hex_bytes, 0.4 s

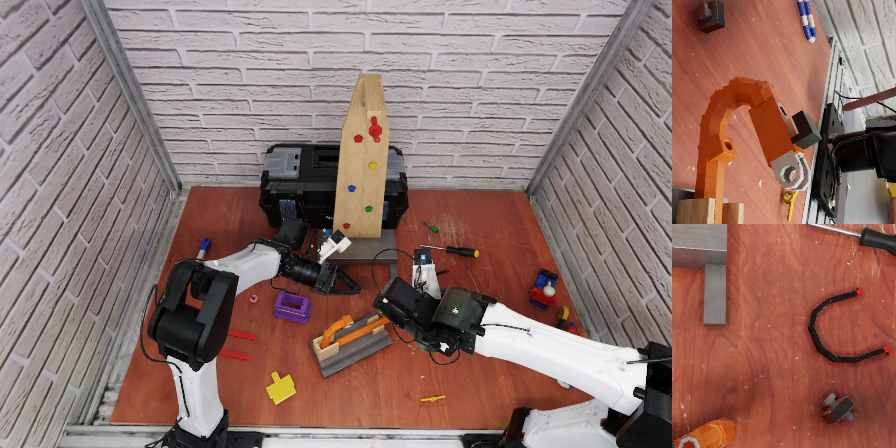R 192 694 368, 18 69 70, 98 -21 -4, 11. L 46 753 418, 93 30 -22, 20 -89 -41, 36. Camera 887, 1 78 63, 100 -1 0

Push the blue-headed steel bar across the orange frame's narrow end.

86C81583B7967E7A0BED08008008008008008009C3
